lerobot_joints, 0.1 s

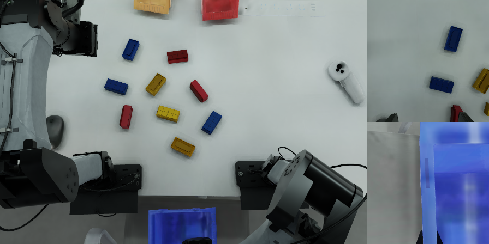R joints 140 102 51 -32 23 49, -192 16 306, 17 37 -91, 99 -4 16, 7. L joints 5 76 76 -68 3 9, 292 243 521, 38 -2 -93, -8 -100 -1, 59. Camera -82 17 1105, 29 -1 -96, -3 -100 0
{"right_j1.pos": 140.5, "right_j2.pos": 102.3, "right_j3.pos": 51.4, "right_j4.pos": -32.4, "right_j5.pos": 23.2, "right_j6.pos": 49.2, "right_grip.pos": 7, "left_j1.pos": 4.7, "left_j2.pos": 76.3, "left_j3.pos": 76.4, "left_j4.pos": -68.2, "left_j5.pos": 3.2, "left_j6.pos": 8.6, "left_grip.pos": 64}

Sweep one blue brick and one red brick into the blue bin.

{"right_j1.pos": 140.4, "right_j2.pos": 108.3, "right_j3.pos": 48.8, "right_j4.pos": -26.4, "right_j5.pos": 25.9, "right_j6.pos": 49.3, "right_grip.pos": 0, "left_j1.pos": -0.2, "left_j2.pos": 78.8, "left_j3.pos": 65.5, "left_j4.pos": -57.6, "left_j5.pos": 1.9, "left_j6.pos": 5.9, "left_grip.pos": 46}
